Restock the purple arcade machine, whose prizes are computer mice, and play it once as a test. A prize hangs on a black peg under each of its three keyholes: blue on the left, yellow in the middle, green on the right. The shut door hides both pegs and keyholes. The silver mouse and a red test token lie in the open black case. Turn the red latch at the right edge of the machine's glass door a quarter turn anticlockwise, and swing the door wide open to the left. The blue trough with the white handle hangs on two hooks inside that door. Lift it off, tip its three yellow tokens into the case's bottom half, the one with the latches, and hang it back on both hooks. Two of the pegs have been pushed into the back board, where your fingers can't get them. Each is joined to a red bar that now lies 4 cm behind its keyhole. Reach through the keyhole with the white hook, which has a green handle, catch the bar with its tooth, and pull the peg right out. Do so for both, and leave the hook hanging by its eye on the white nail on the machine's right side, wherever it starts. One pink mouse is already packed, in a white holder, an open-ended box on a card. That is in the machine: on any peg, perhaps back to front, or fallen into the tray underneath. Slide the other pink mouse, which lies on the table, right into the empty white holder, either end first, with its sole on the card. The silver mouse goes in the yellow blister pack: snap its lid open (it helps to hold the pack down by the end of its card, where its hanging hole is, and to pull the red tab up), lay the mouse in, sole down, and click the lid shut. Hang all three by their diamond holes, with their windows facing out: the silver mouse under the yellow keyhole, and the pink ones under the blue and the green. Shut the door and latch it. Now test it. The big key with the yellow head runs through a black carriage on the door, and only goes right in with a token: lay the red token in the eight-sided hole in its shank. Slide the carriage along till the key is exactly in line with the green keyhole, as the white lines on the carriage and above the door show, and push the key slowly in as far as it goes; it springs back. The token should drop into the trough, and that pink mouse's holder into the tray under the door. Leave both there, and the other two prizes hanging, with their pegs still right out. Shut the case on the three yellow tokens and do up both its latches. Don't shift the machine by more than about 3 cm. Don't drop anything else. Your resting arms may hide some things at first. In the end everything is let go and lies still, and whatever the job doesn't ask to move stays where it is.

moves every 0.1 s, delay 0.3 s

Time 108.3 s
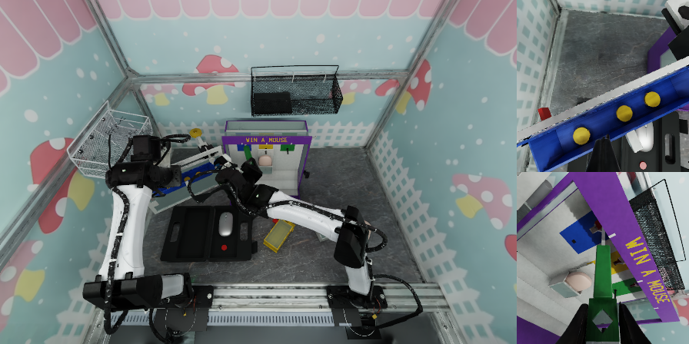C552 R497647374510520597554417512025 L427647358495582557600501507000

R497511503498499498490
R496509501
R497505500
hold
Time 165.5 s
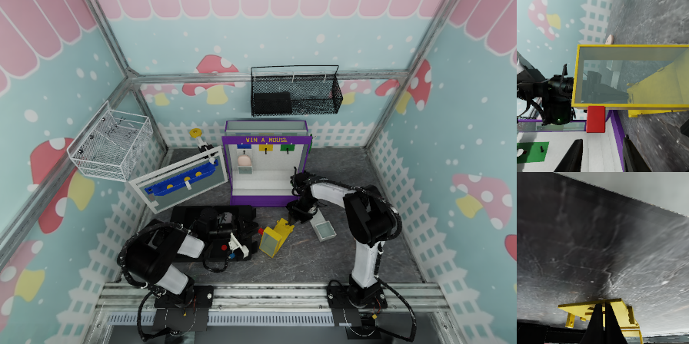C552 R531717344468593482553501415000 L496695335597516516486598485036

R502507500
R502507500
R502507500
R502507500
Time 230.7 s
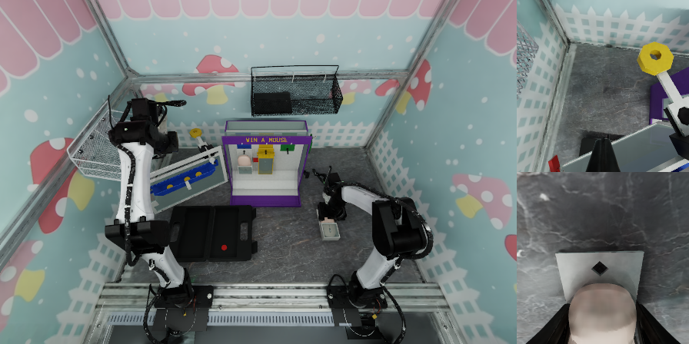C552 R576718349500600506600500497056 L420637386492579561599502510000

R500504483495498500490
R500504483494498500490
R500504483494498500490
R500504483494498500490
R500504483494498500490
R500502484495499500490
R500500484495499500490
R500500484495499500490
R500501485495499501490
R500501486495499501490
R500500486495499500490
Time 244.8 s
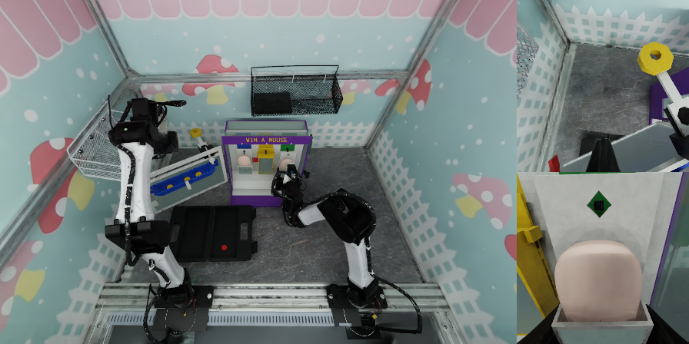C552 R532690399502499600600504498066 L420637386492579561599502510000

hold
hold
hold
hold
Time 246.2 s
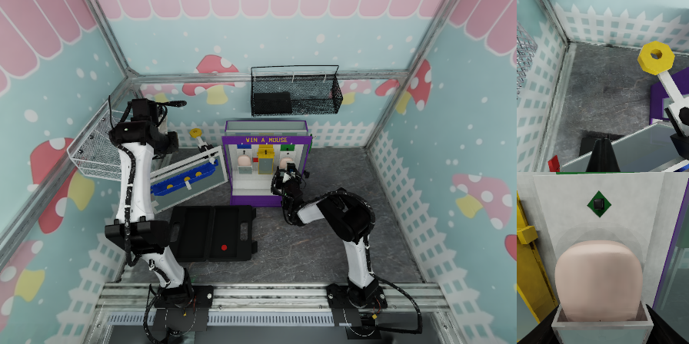C552 R532691402502499600600504499066 L420639386492580560599502510000

R499501503 L500506503
L500495504503500500500
R500501499499500499514 L509493494503502500500
R500501499499500499507 L518494484503504500500
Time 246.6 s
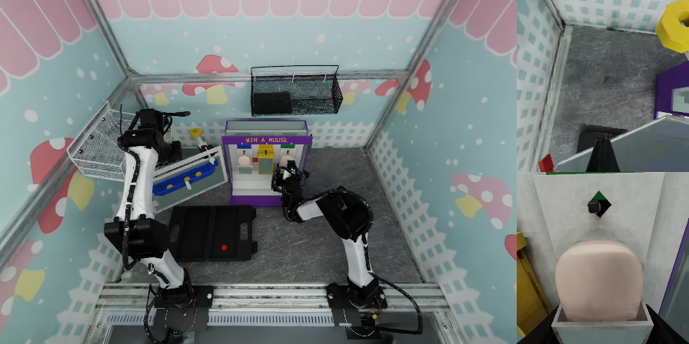C552 R532690405502498600600504498066 L420649385493583555599502510000

R501500498500501499515 L523494471502505500500
R502499497500501500507 L525493464502506500500
R502499497500501500505 L519497470500505500500
R502497483501501500500 L516503474498504500500
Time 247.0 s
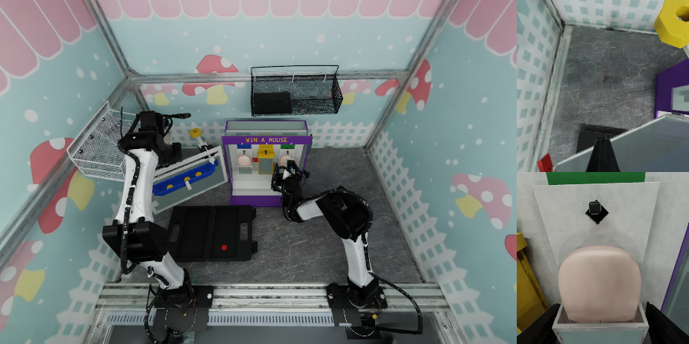C552 R532690405502498600600504498077 L423648381493582557600502509000

R502493468502502501500 L515508476496504500500
R504493466502503501500 L514511479494504499500
R499492459500500500500 L514512477493504499500
R497493457498499499500 L513512477492504499500
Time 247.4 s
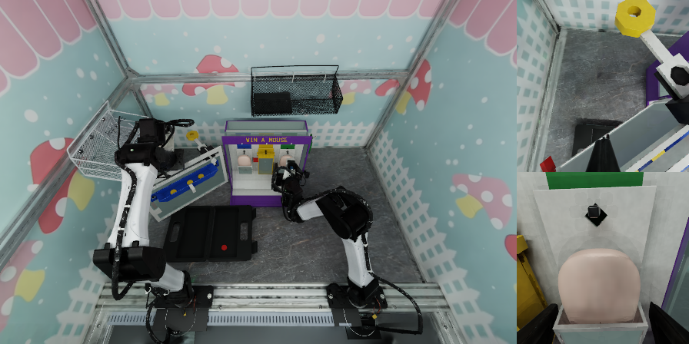C552 R533691403502498600600504498082 L427645373495579561600503505000

R500497463497499497500 L512512479493504499500
R491495465495494496495 L512512479493504499500
R484494466492490493495 L512512480493504499500
R483496468491490492500 L511512483493503499500
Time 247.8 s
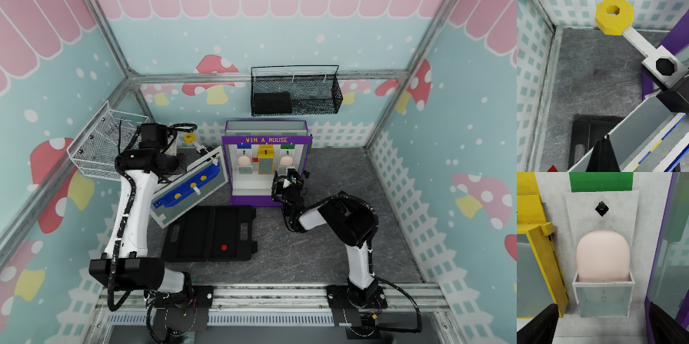C552 R531690391499499600600504501082 L430644369497579561600502501000

R476494468490486491494 L512512483492503499500
R473498469487484490494 L512512483492504500500
R478505473487485489500 L510512484493503500500
R475502471487484489494 L510512484493503500500
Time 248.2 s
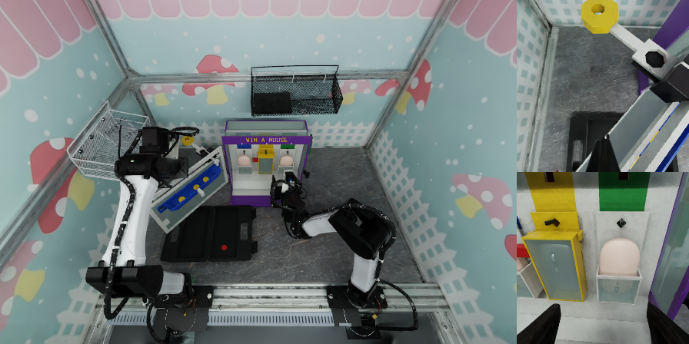C552 R526684384492502600600502508076 L432644366498579561600502499000

R472501470486483489494 L509512483493503500500
R474500473488484490500 L508512485493503500500
R473492470489483492494 L507511486494502500500
R473492468488483491494 L505509487495502500500
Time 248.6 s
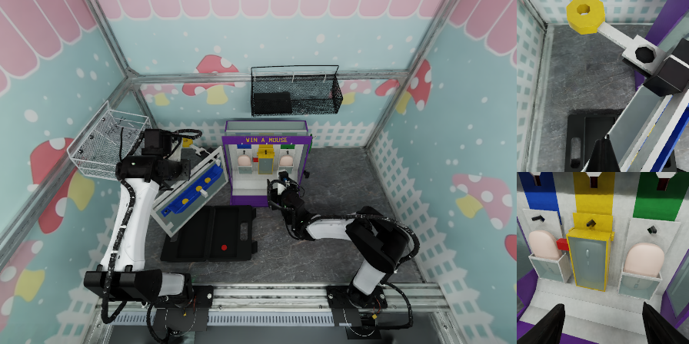C552 R518681377476514596597495525067 L435644364500579561600502496000

R477495471489485492500 L505509489495501500500
R476491469490484492494 L504509491495501500500
R477491467489484491495 L503509492495501500500
R481493471491486492500 L503509493495501499500
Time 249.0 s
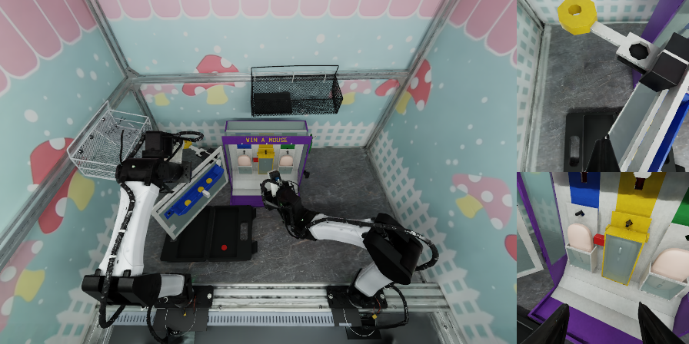C552 R509676370462523589591493541061 L436645362501579561600503495000

R479489468491484492494 L494509487495497499500
R479489466491483491494 L486510481494494499500
R482491470492485491500 L486510480494494499500
R478491467491484490494 L484509478495493499500
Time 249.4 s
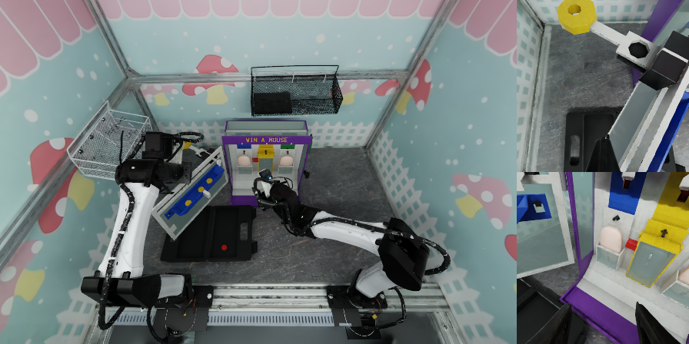C552 R503672364452530582585493552055 L436644361501579561600503495000

R475496464489482488494 L484507479496493499500
R481500470491485490500 L488506483496494499500
R480502468490484489494 L490504484497495500500
R481508467489484487494 L491503486498496500500
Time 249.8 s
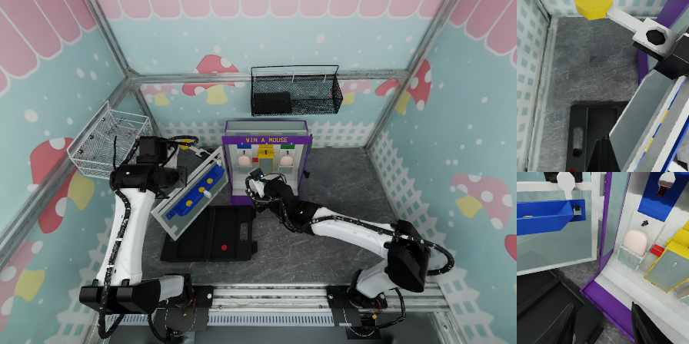C552 R495665357442539571575493565046 L431646356497580560600502501000

R482507470490486488500 L492503487498497500500
R481501468490485489495 L494503490
R483502469490485489495 L498503495
R483502470491485489500 L498503498
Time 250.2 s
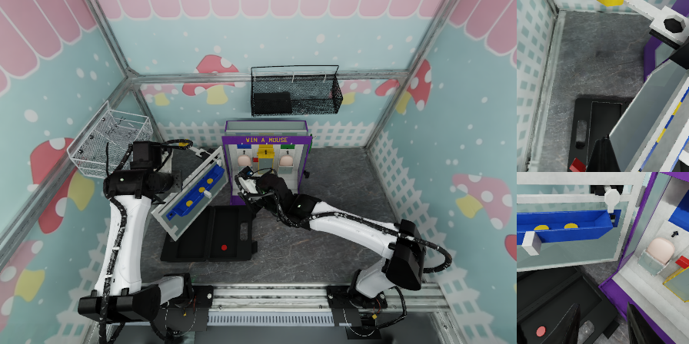C552 R487659351434546560565494576040 L428646352495581559600502506000

R486502475492488492494 L498503499
R490504481494491493494 L499503499
R492504486495494495500 L499503499
R493503489496495495500 L499503499
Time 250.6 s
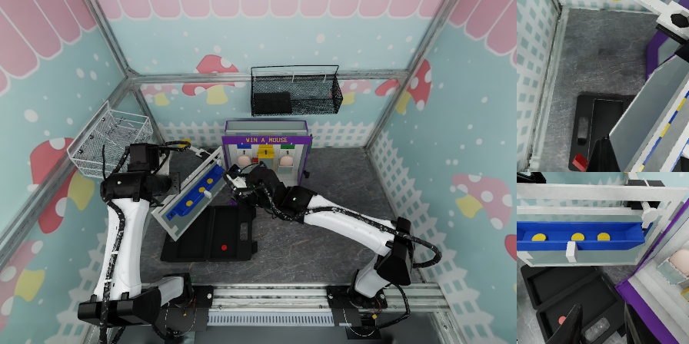C552 R480654345430552548555497583033 L428646351495581558600502506000

R494503489497495496500 L499503499
R494503490498496497500 L500502499
R495503490498496497500
R494503491498496497500
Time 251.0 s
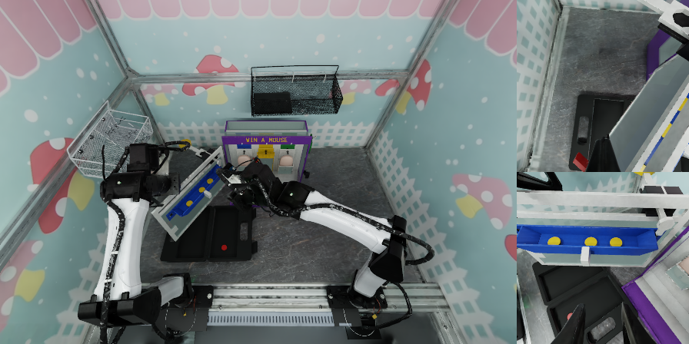C552 R478652344429554544552499585030 L427646351494581558600502507000

R494502491498496497500
R496504491498497497500
R498507491498497496500
R499509491498498496500
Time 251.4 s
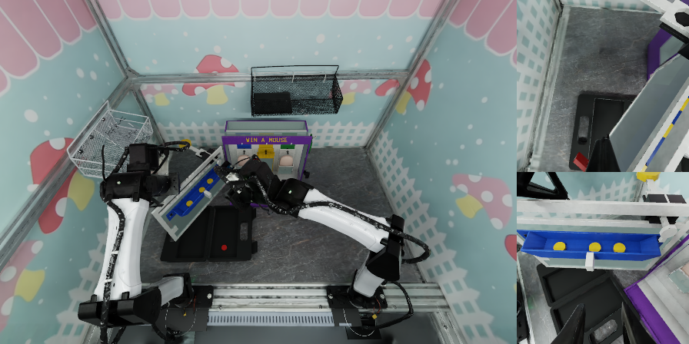C552 R476650344428554543551500586030 L427646351494581558600502507000

R498509492498498496500
R498509492499498496500
R498508492499498497500
R499507493499498497500
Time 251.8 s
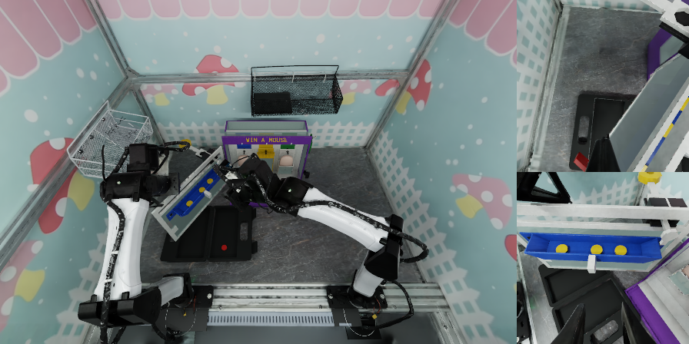C552 R476650344427554542550500586030 L427646351494581558600502507000

R501505497
R501504499
R500503500
hold
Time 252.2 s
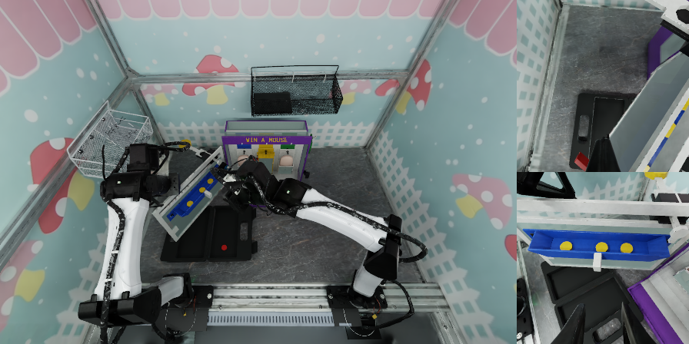C552 R476651342428556540549500587030 L427647350494582557600502507000

hold
hold
hold
R491504506501503503500 L498499498501499500500
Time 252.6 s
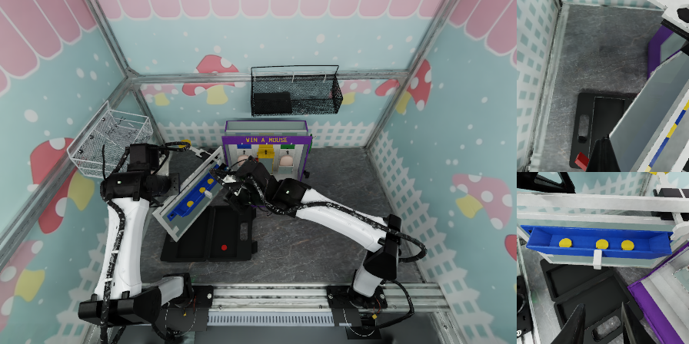C552 R476652342428557540549500587030 L427647350494582557600502506000

R483508512502506505500 L497499495500498500500
R476513514502507505500 L496499494
R476515512501507505500 L495498492501497500500
R482512510500506504500 L495498492501497500500
R487508507500505503500 L496497494
R491505506500504503500 L496497495
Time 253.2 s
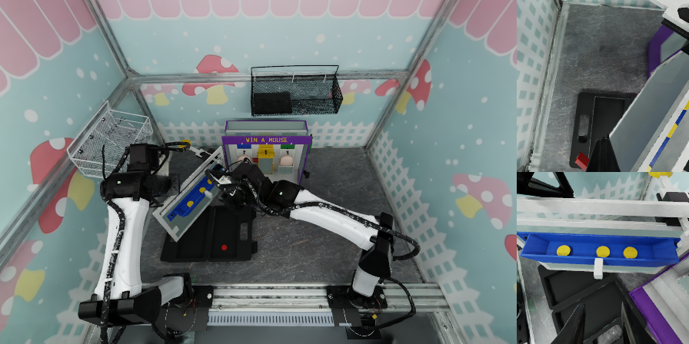C552 R470656344428555542550499587030 L427647350494582556600502507000

R492505504500503502500 L497498497
R493505503500503501500 L497498497
R494505502 L497497498
R494504502500502501500 L497498498
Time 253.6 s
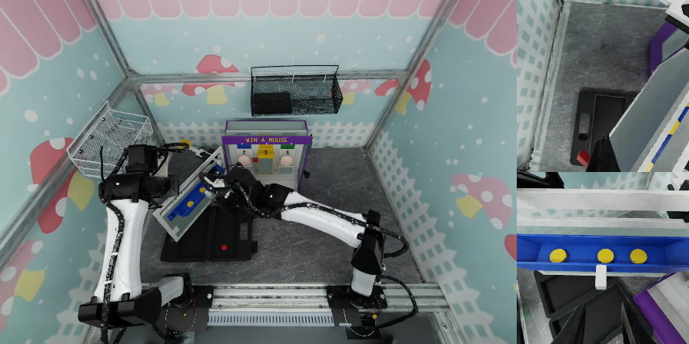C552 R466659345428555542551500586030 L427647349494583556600502508000

R494503503 L498498499
R495501503 L499498501
R496500503 L499498502
R497498503 L499498502
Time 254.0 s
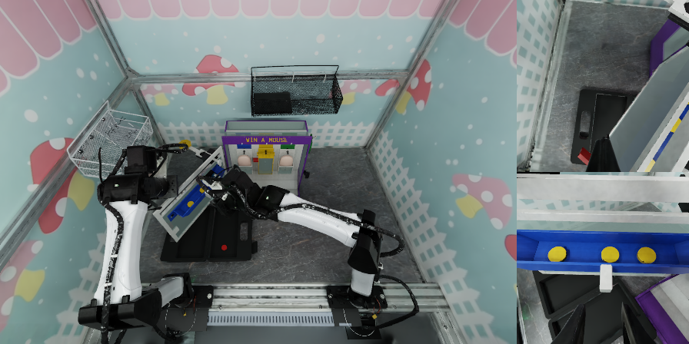C552 R465662345429557542550500586030 L426647348493582556600502508000

R498497503 L499498502
R498498503 L499498502
R498498503 L499498502
R499499502 L499498502
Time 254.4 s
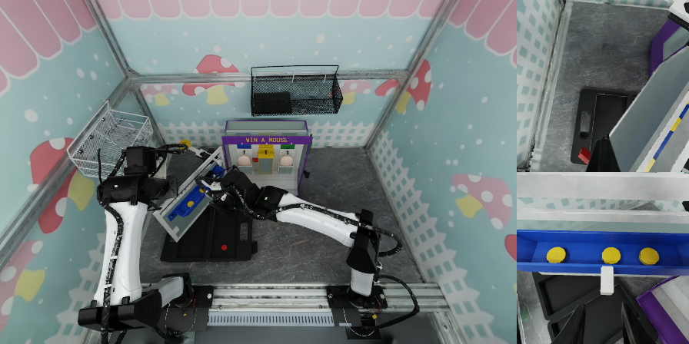C552 R464663345429556542550500586030 L426647348493582556600502508000

L500498502
L500499502
L500499502
hold
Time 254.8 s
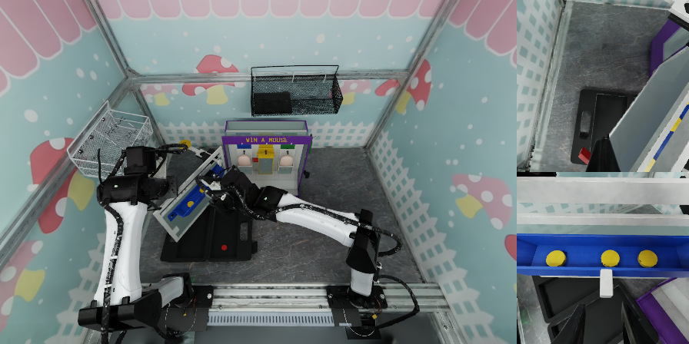C552 R464662345429555543551500586030 L426647348493582557600502509000

R501502500
R501502500
R501502500
hold
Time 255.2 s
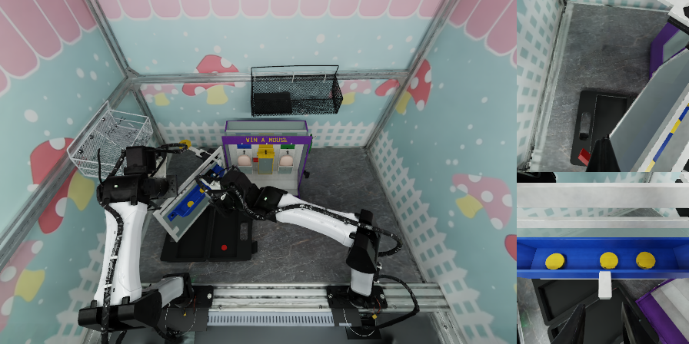C552 R464662345429555544552500585030 L426646348493582557600502509000

R501502500
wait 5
R497503503500499498500
R494506506
R494505507
R494501508499499499500
R494495508
R494491507501499501500
R494490506
R493490505
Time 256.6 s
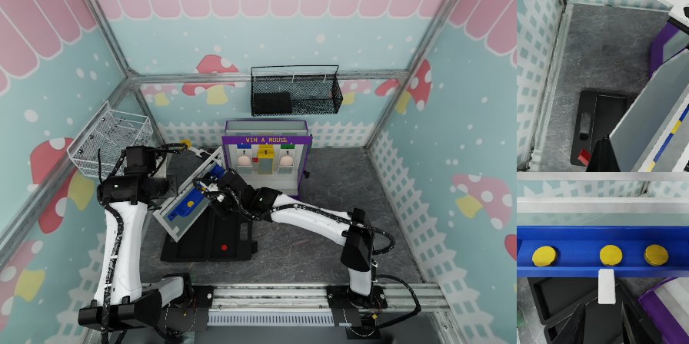C552 R462667346431558543552500585030 L426646348493582557600502509000

R492489505502500502500
R492489505502500503500
R494490504
R495489505
